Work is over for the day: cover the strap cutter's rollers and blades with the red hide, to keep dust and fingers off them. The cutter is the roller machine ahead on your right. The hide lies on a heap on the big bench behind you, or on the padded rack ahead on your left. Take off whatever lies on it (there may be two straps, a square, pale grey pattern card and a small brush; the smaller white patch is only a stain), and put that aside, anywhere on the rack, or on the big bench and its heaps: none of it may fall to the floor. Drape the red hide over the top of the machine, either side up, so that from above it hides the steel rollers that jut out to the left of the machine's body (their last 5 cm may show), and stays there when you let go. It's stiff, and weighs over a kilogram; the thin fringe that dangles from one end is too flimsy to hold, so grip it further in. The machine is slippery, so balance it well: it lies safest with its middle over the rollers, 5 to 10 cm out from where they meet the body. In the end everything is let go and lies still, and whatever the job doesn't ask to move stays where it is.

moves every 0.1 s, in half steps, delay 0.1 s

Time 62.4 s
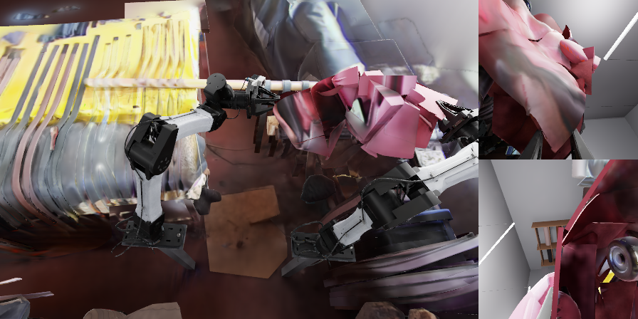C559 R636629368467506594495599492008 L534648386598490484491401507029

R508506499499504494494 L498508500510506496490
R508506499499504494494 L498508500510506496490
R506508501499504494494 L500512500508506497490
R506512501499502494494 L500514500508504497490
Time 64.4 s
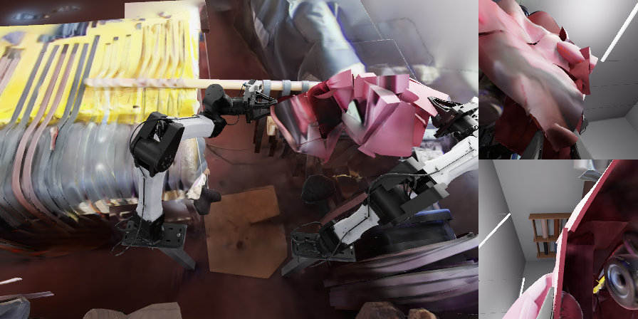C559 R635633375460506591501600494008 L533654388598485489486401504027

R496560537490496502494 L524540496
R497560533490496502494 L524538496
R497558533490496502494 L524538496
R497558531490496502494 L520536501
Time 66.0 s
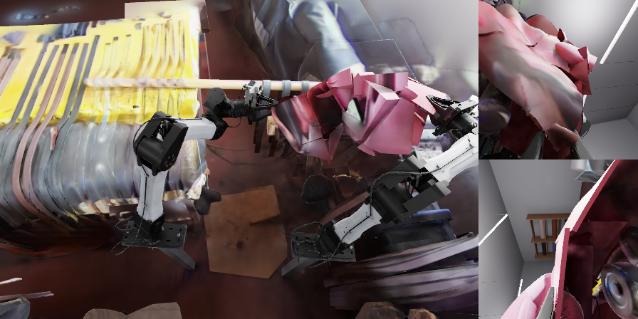C559 R636634378460508591502600492008 L534656389598483492483401501027

R492542515494496503493 L505518495497504505490
R494534513496496503494 L501514496497504505490
R495526509 L497512496496504503490
R495518505499498504494 L493510497
R496512503 L490506500498502500514
R496504499501498506493 L488504500498502500507
R494506499 L488504500498502500520
R492508499501498506493 L491504495498506500511
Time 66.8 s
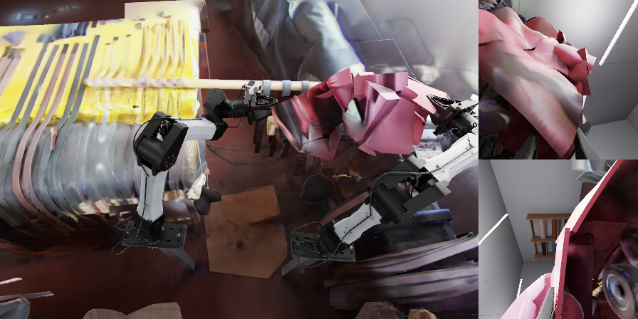C559 R636634378460508592503600493008 L534656390598482494482402500039

R492510499499498506494 L493504493498508502508
R492512499497498509493 L492508491496508503500
R494514499497498509494 L492508491497508505500
R494514499497498509493 L494508491497508505500
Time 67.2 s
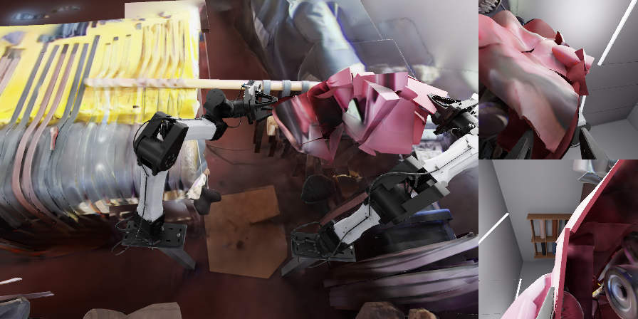C559 R636633378461507592504600494008 L534656390598482495481402499046

R494512499497498509494 L494508491497508505505
R494512501497498509494 L494508491496508503505
R496510501497498507493 L497506492496506503500
R496510501497498507493 L497506496496504503500
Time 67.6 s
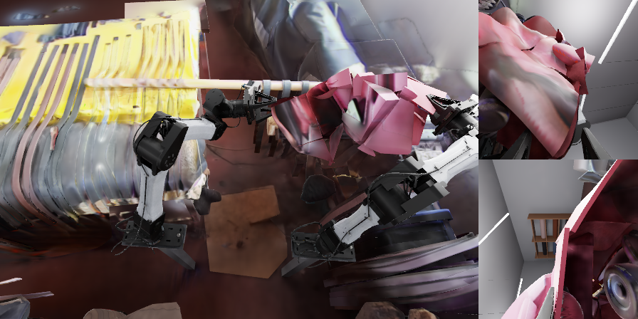C559 R636634378460507591502600494008 L533656389598482492482402501051

R498506500
R498506502
R498506502
R498504502
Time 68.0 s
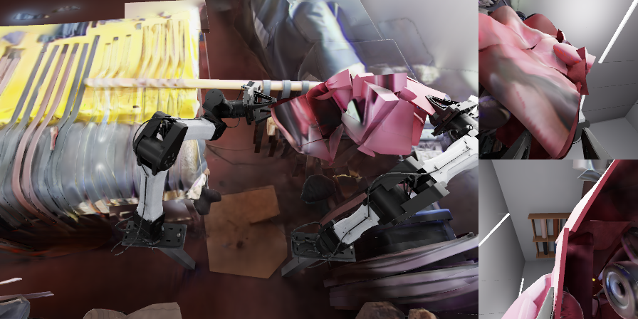C559 R635634377460507591501600493008 L533656389598483492483402501051

R500504502
hold
hold
hold
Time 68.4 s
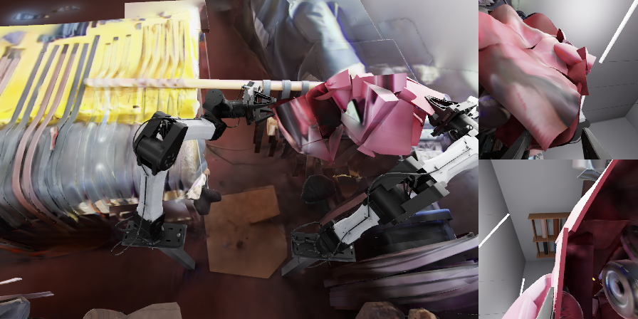C559 R635635377460507591500600493008 L533657389598483492483401502051

hold
hold
hold
hold
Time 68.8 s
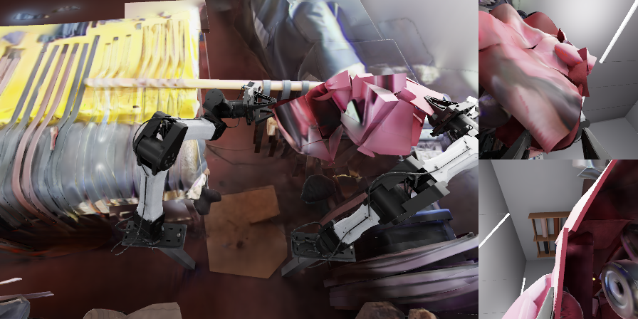C559 R635635378459506591499600493008 L533657389598483491483401502051

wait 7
R498500500500500500493
R496502501498500502493
R492504499499500506493
R488506500497500509493
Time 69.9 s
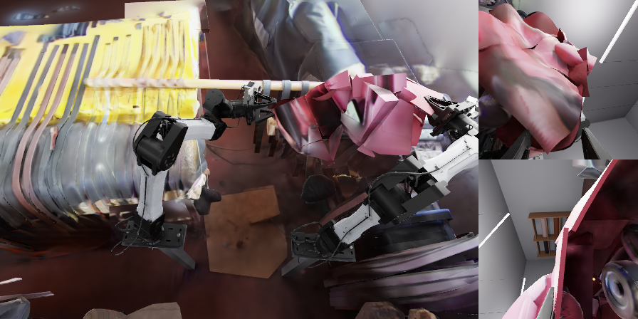C559 R635635378459506591499600493008 L533657389598483491483401502051

R486508498498500511493
R481506497498500511493
R481504497497500509514
R484500499497500507500
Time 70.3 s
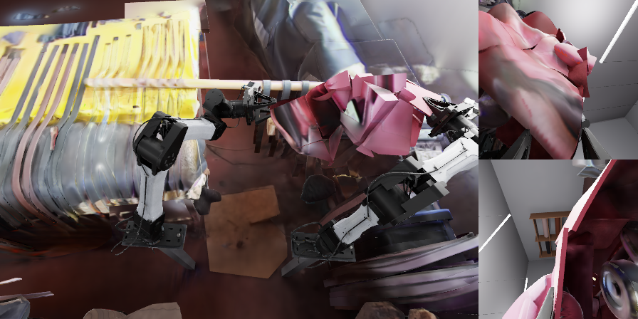C559 R635636378459506591497600492009 L533657389598483491483401502051

R486498498497500507500
R472498492495492519490
R468498489496490523490
R466498489496488525493
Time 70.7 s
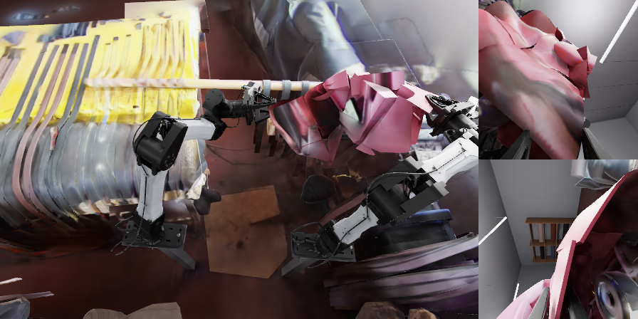C559 R637637379464508593503600492013 L533657389598483491484401502051

R468494489497490521500 L502496498
R470490491499490516500 L502496498
R474488490500490514500
R478488491502490510507 L500496500
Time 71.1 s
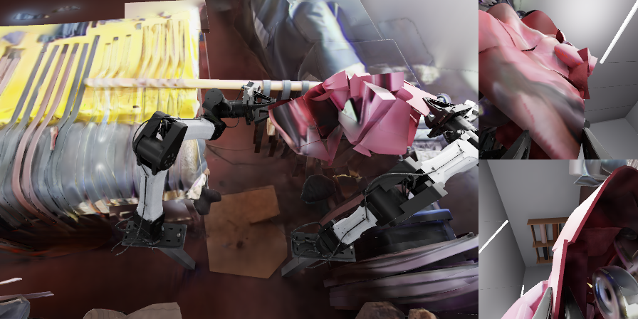C559 R636638378464508593497599490012 L533657389598484492484401503051

R480488491501490508507 L500494500
R487490494503492504505 L502494498
R496498499 L502494498
L502494500
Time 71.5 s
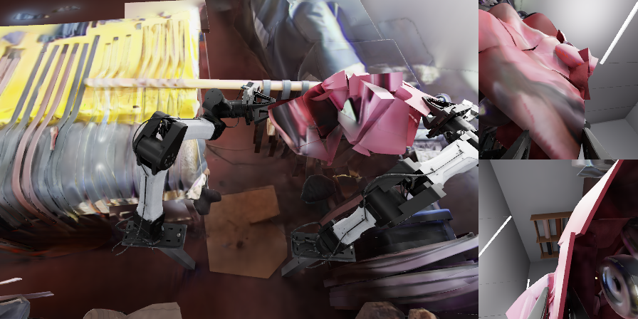C559 R633636377459505591495600492019 L533657389598484492484401503051

R504500501 L502494500
R504500501 L502494500
R504500501 L500494500
R504500501 L502494500
R505500503 L502494500
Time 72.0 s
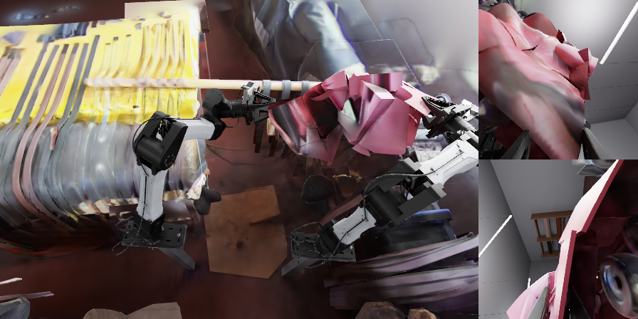C559 R633636377459505591494599492019 L533657389598484492484401503051

R505500503 L500494500
R505500503 L500494500
R505500503 L500494500
R504502501 L500494500
R504502501 L500496500
R502502502
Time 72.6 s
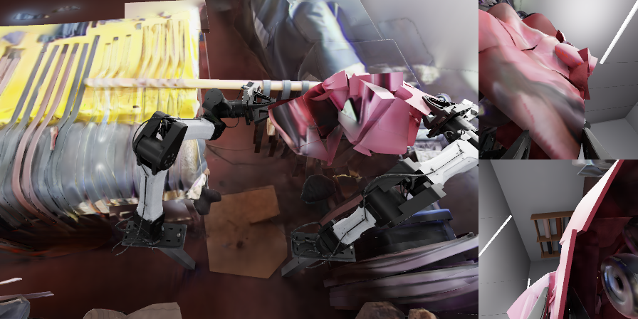C559 R633636377459505591494599492019 L533657389598484492484401502051

R502502502
hold
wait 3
L498500500500500500508
L498500500500500500508
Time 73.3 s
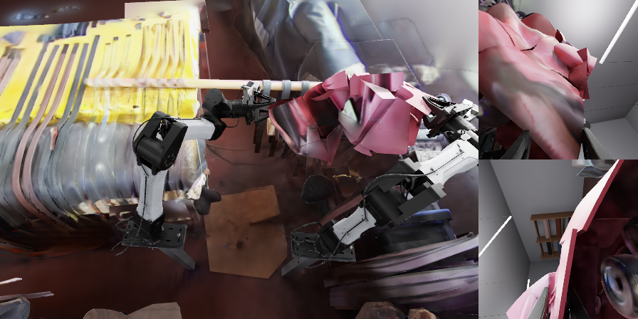C559 R634636377460506591495599491019 L533657389598483492483401501054

L496502501500500500513
L496504503498500500509
L496506503496500503514
L494510503494502503509
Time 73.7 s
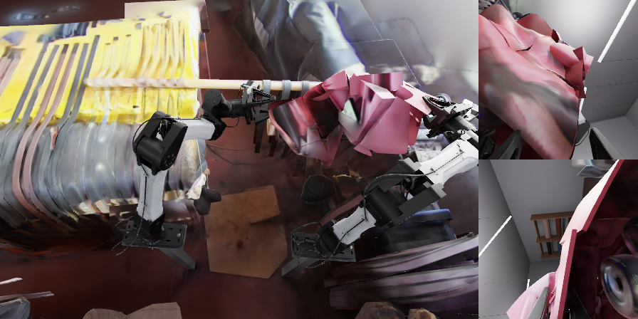C559 R634636377460506591495600492019 L532656389598481492481402499071

L496510501494502503514
L496512501495504505509
L496514501493504505505
L496514501493504505500
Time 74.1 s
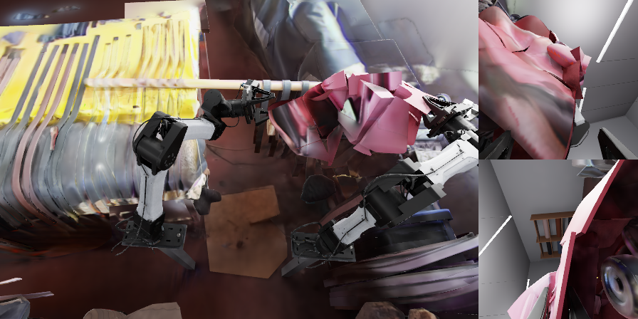C559 R634636377460506591495600492019 L532655389598481493480402498084

L496514501493504505500
L498514498493504505500
L499514496495504505510
L499512496497504505510
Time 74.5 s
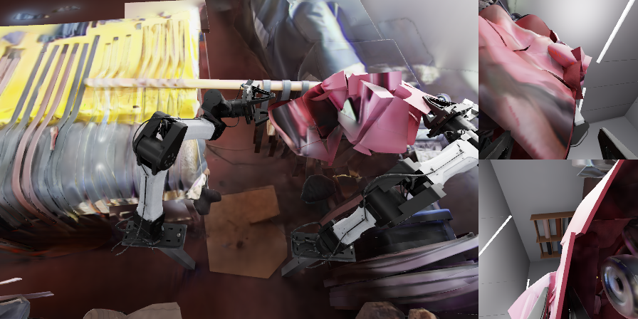C559 R634636377460506591495600492019 L532655389598481492481402500088

L500510498496502503506
L500508498
L500506500
L500506500
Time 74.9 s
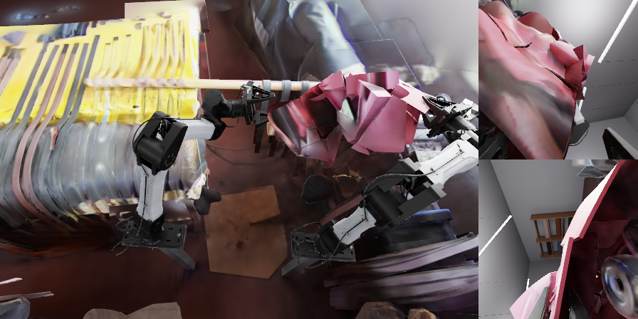C559 R634636377459506591495600492019 L532656389598482491482402502093

L500506500
L500504500
hold
hold
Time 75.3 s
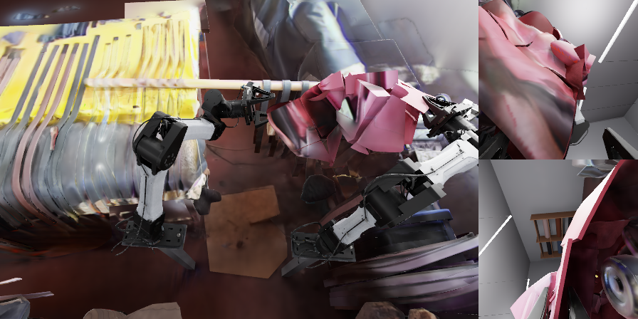C559 R634636377459506591495600492019 L532657388598483491483402502093

hold
hold
hold
hold
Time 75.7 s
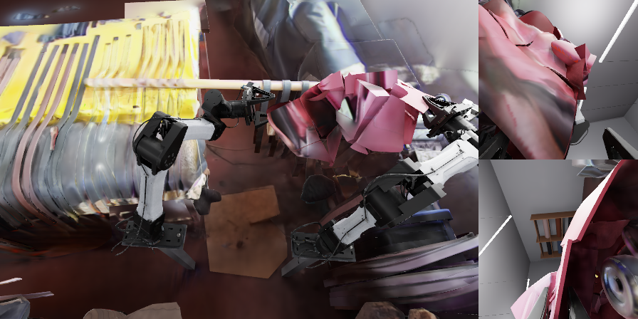C559 R634636377459506591495600492019 L532657388598483491483402502093

hold
hold
hold
hold
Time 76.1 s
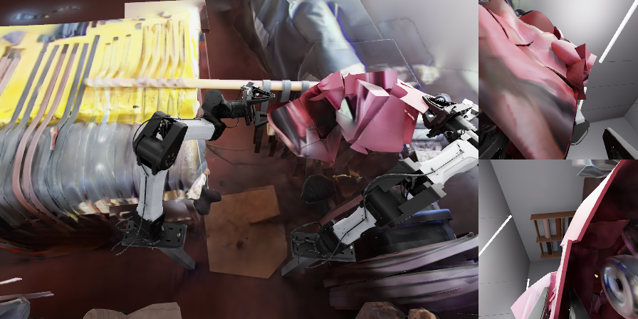C559 R634636377459506591495600492019 L532657389598483491483402503093

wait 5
L496498501
L494500501
L488500502
L482500501
L476502502
L472502503
L469500499
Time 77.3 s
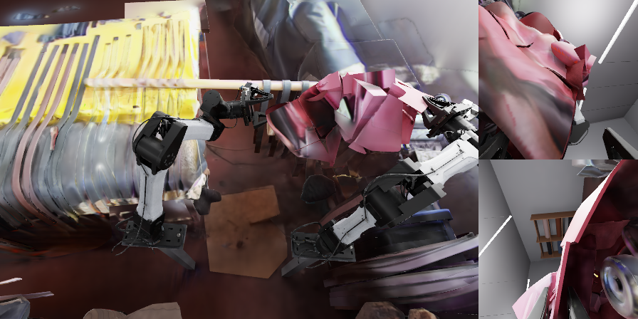C559 R634636377459506591495599492019 L530658390598482493482402503093

L471498497
L472496492
L474496492
L478496491
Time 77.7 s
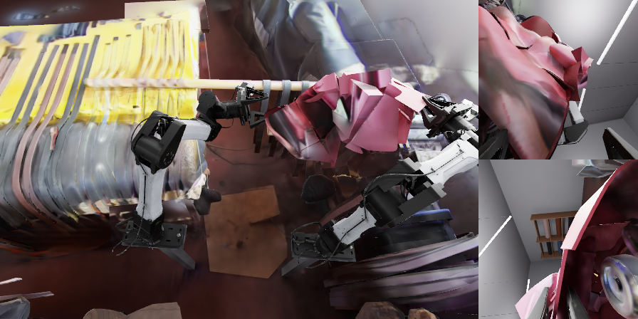C559 R634636377459506591495599491019 L527658390598482494482402502093

L482494491502506502500
L486494490
L488494490
L490496491
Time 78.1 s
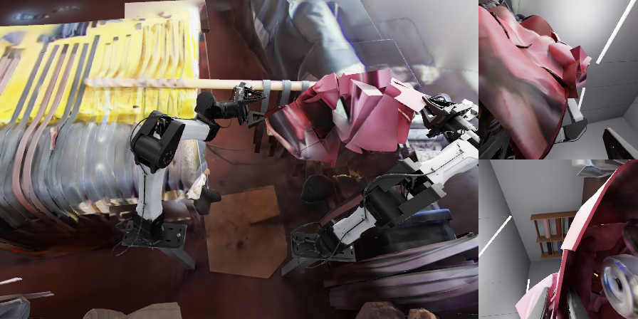C559 R634636377459506591495599491019 L526658390598481493481402501093

L490496491
L491496493
L491496493
L493494495
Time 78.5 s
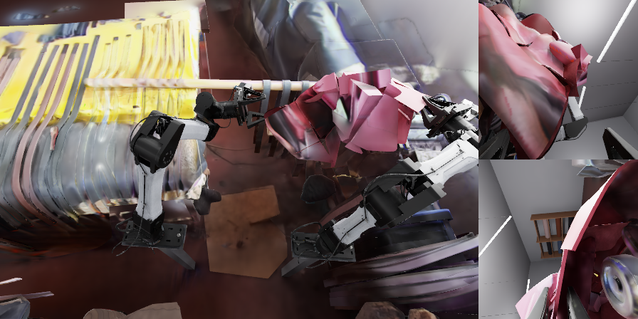C559 R634636377459506591495599491019 L525659390598482491482402502093

L497492494
L499488494
L499490496
L500494498
